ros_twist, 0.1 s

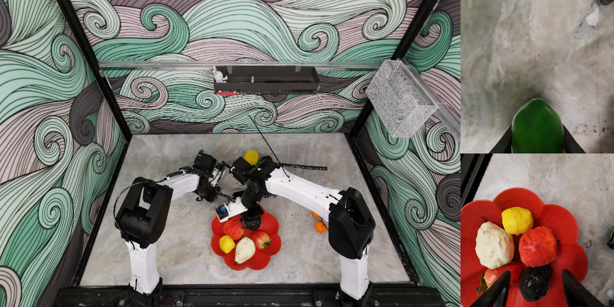R 240 28 111, -17 32 -93, 88 47 0, 62. L 386 135 23, 29 -19 -94, -55 -83 0, 42. Camera -119 59 883, 64 0 -76, 0 -100 0

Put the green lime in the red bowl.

right_twist: {linear: {x: 0.116, y: -0.062, z: 0.025}, angular: {x: 0.20, y: -0.03, z: -0.17}}
right_gripper: {position: 0.063}
left_twist: {linear: {x: 0.000, y: 0.000, z: 0.000}, angular: {x: 0.00, y: 0.00, z: 0.00}}
left_gripper: {position: 0.000}
